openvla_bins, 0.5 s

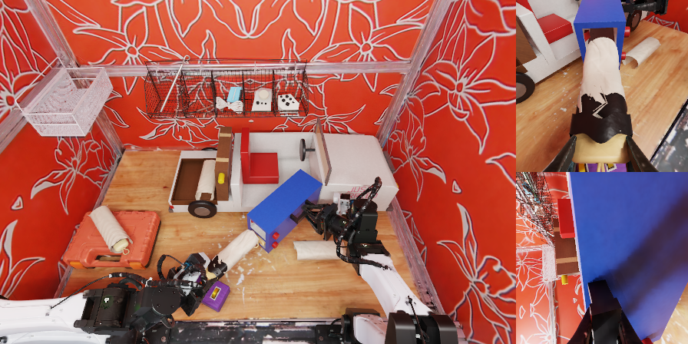R 146 117 811, -71 -30 64, 21 77 60, 21. L -131 267 692, 59 -17 79, 71 56 -42, 42. Camera 874, -1 -65 -76

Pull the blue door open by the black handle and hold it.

128 128 128 128 128 128 0 150 118 130 127 118 134 0
